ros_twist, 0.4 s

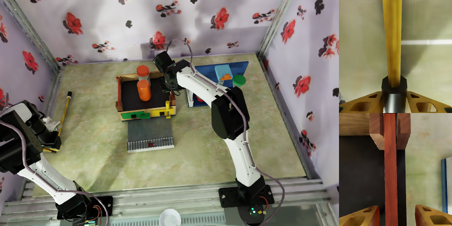R 475 -52 103, 47 1 -88, 6 -100 1, 29. L 241 472 22, -19 -1 -98, -2 -100 1, 18. Camera -117 -19 841, 52 -2 -85, -7 -100 -2

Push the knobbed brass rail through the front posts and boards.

right_twist: {linear: {x: -0.068, y: -0.005, z: 0.151}, angular: {x: 0.01, y: 0.00, z: 0.12}}
right_gripper: {position: 0.030}
left_twist: {linear: {x: 0.048, y: -0.088, z: 0.197}, angular: {x: 0.13, y: -0.49, z: -0.75}}
left_gripper: {position: 0.000}
